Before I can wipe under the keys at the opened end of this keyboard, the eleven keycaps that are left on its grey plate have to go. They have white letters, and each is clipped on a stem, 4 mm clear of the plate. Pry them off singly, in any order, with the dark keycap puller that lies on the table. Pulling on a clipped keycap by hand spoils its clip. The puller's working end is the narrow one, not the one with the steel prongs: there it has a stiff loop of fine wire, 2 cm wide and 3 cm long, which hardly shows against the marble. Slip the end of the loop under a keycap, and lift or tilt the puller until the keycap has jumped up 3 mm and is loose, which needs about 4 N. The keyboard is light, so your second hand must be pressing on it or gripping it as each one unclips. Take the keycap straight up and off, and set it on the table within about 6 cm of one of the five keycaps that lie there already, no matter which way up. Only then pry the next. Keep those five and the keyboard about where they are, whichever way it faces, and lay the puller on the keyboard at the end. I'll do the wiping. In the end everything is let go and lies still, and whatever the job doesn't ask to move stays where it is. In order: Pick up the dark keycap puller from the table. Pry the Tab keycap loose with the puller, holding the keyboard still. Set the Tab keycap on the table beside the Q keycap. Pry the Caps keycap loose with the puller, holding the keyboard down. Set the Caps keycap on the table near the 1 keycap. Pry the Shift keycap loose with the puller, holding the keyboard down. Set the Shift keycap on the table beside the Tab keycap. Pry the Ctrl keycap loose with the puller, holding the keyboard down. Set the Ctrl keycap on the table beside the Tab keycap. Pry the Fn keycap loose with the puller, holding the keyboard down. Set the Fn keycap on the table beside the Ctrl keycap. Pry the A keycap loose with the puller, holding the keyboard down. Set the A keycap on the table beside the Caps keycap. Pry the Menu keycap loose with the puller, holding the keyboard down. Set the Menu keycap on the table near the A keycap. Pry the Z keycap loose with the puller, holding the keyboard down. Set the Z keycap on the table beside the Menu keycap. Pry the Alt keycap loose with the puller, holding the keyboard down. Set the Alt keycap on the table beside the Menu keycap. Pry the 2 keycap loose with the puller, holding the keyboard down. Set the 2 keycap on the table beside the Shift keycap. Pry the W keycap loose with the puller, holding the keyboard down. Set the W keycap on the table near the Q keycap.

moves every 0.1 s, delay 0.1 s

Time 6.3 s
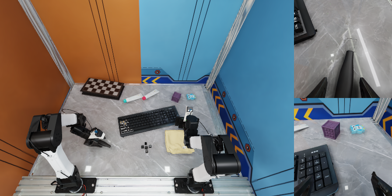C550 R563701378513544589599498487096 L432716339571568483477499403053

L499504498
L499504498
L500503499
hold
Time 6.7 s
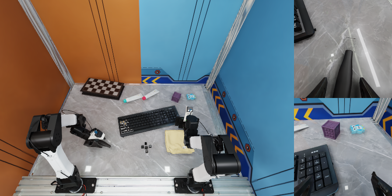C550 R563701378513544589599498487096 L432717339572568483478499402053

hold
hold
hold
hold
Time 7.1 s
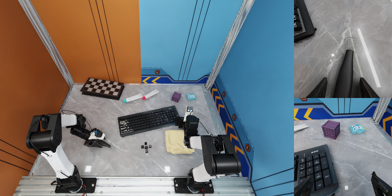C550 R563701378513544589599498487096 L432717339572568484478500402053

L500500499500499500460
L500500499500500500460
L500500500500500500465
L499499501501500500477
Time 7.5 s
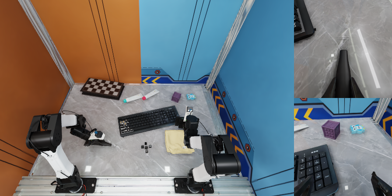C550 R563701378513544589599498487096 L432717339572567484479499402023

L499499501501500500477
L499499501501500500477
L499492505505500501490
L499484508509500501490
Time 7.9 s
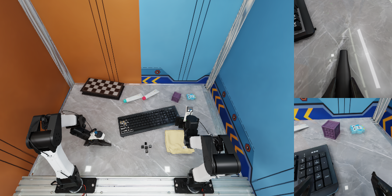C550 R563701378513544589599498487096 L432717339572567484479499402023

L498470514516500502490
L498458518522500503490
L498466513518500502490
L499480507510500501490
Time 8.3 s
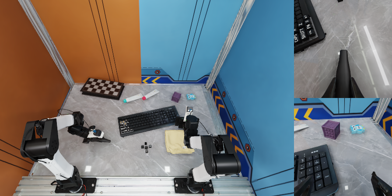C550 R563701378513544589599498487096 L432707343570571497479517404023

L500493502
L500497501
L500497501
L500497501
L500498501
L500498501
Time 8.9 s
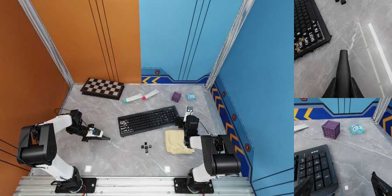C550 R563701378513544589599498487096 L432706343570571499479519404023

L500498501
L501498502
L501498502
L500498502
hold
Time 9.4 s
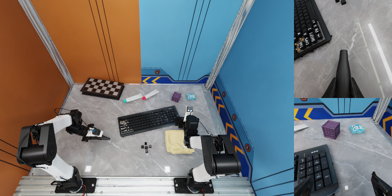C550 R563701378513544589599498487096 L432706344570571499479519404023

hold
hold
hold
R486494500499499500460
R472489499498499500460
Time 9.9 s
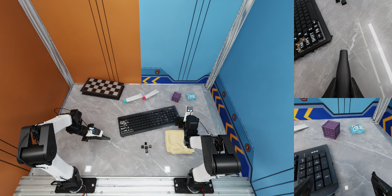C550 R562701378513544589599498487078 L432706344570571499479519404023

R467485500498499500460
R465483502494499500474 L500492502499497504490
R467488501489499499483 L499484504497493509490
R468494499486499499500 L499480505497491512490
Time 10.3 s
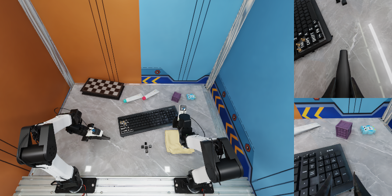C550 R549697379507548588600497494032 L432704345570572500481519404023

R467500495483498498500 L497480507495489515490
R466505492481497498500 L495484507492487516490
R467506492481497498500 L493489508491486516490
R466509492480497497500 L493490510491485517490
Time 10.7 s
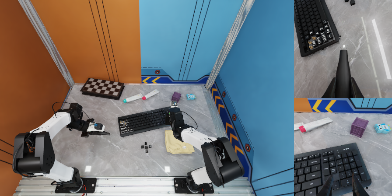C550 R535694379500559581600497502032 L432696348561579504487515402023

R465512491479496497500 L493489512492485518490
R467512491480496496500 L493489514493485517490
R465511491480496497500 L493490516494485518490
R463511490480495497500 L493494518493484518490
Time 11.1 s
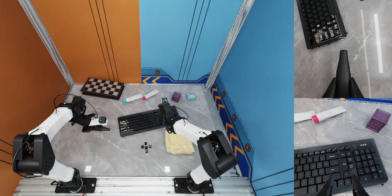C550 R523695379497572569600496508032 L432690353549587507497509401023

R464510490480495498500 L494497518493485518490
R462511489480494498500 L495501520492484518490
R462512488479494497500 L496503521492483519490
R463512487480494497500 L497503520493484518490
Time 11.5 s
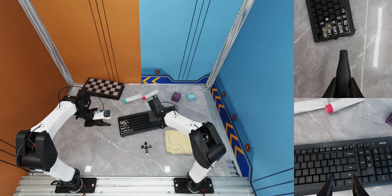C550 R509696379493582557599497516032 L434687359536593506507504400023

R463514486480494497500 L499507520494484519490
R466514486481495497500 L499510518495485518490
R470514487482495497500 L500512517496486517490
R477513487485496497500 L498511515497488514490
